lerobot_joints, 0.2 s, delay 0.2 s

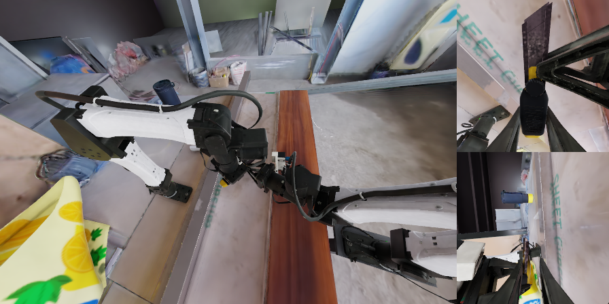R joints 77 99 34 51 12 92, 130 50 125, 40 89 -23, -7 -22 -97, 24. L joints -75 95 82 -76 -2 -44, 82 99 137, 4 -1 -100, -51 -86 -2, 33. Camera -82 3 551, 51 27 -82, 29 -95 -13
{"right_j1.pos": 77.4, "right_j2.pos": 98.5, "right_j3.pos": 33.9, "right_j4.pos": 50.6, "right_j5.pos": 11.6, "right_j6.pos": 91.6, "right_grip.pos": 26, "left_j1.pos": -75.1, "left_j2.pos": 94.8, "left_j3.pos": 81.8, "left_j4.pos": -76.3, "left_j5.pos": -1.8, "left_j6.pos": -44.2, "left_grip.pos": 35}

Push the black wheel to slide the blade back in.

{"right_j1.pos": 74.2, "right_j2.pos": 97.1, "right_j3.pos": 33.5, "right_j4.pos": 49.9, "right_j5.pos": 5.3, "right_j6.pos": 91.0, "right_grip.pos": 80, "left_j1.pos": -75.2, "left_j2.pos": 94.7, "left_j3.pos": 81.9, "left_j4.pos": -75.9, "left_j5.pos": -2.1, "left_j6.pos": -44.2, "left_grip.pos": 0}
